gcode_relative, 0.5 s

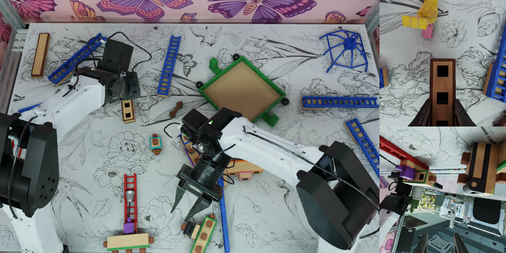R 122 22 130, -69 52 -51, -50 -85 -19, 31. L 468 182 64, 47 0 -88, 17 -98 9, 31. Camera 3 2 866, 40 0 -92, 0 -100 0

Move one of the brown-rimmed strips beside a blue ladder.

T1 G91 G1 X0.0 Y0.0 Z0.0 A0.0 B0.0 C0.0 S32.2
T2 G91 G1 X-27.1 Y37.5 Z1.3 A-0.2 B3.6 C33.2 S0.0
